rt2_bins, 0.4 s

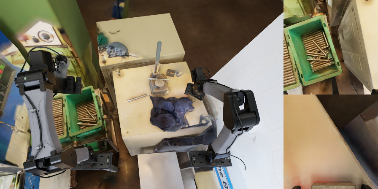R 386 -284 14, 35 -14 -93, -38 -92 0, 66. L 276 353 303, 45 -1 -89, -1 -100 1, 92. Camera -89 45 908, 46 0 -89, -2 -100 -1

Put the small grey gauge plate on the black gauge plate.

0 120 128 117 128 137 128 183 128 128 128 128 128 128 0
